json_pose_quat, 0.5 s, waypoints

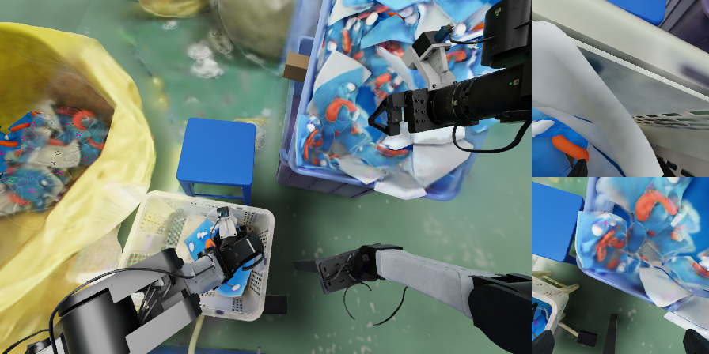R 277 -373 885, 46 1 -89, 1 -100 -1, 95. L 199 -40 463, 58 -25 -78, -6 -96 26, 47. Camera 92 -23 1194, 34 -20 -92, -25 -96 12
{"right": {"position": [0.277, -0.373, 0.885], "rotation": [0.004, -0.971, -0.004, -0.239], "gripper": 0.095}, "left": {"position": [0.199, -0.040, 0.463], "rotation": [0.134, 0.943, 0.010, 0.304], "gripper": 0.047}}

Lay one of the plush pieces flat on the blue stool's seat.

{"left": {"position": [0.202, -0.046, 0.460], "rotation": [0.146, 0.943, 0.005, 0.298]}}
